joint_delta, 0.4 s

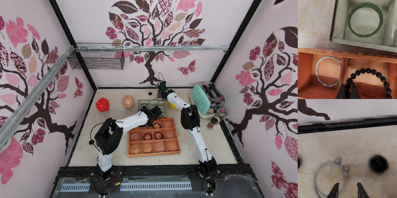R joints 24 149 133 -33 19 22, 617 -93 61, 69 -5 -72, -8 -100 -1, 26. L joints -47 109 81 -55 -26 -50, 313 84 77, 40 23 -89, 15 -97 -19, 9. Camera -123 47 883, 64 -1 -77, -1 -100 0

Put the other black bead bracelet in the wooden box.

R499535542494493490501 L504513479541516501491
